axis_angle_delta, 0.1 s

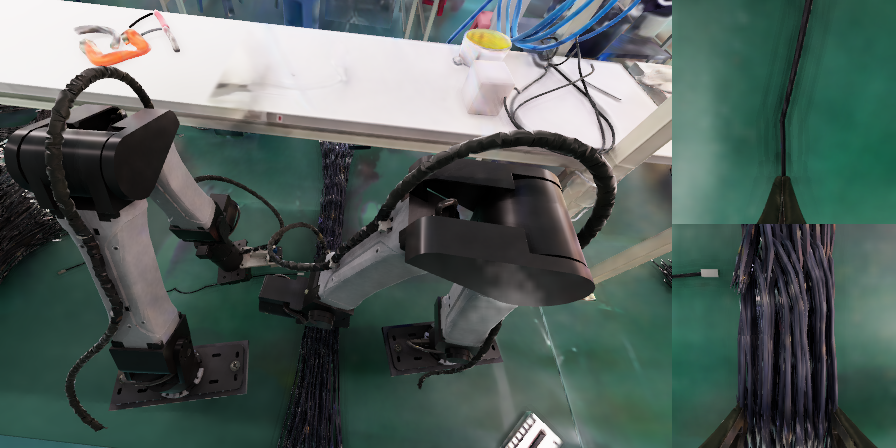R 103 -19 91, 24 -4 -97, -17 -99 0, 57. L 225 159 28, -2 -22 -97, -100 -3 2, 2. Camera -76 11 714, 53 -11 -84, -11 -99 6

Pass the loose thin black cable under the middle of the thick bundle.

right position: 0.0 0.0 0.7; rotation: 0.06 -0.64 -0.77 0.6; gripper: 1.7
left position: 0.5 -0.2 -0.2; rotation: -0.13 -0.92 0.37 0.7; gripper: 0.0
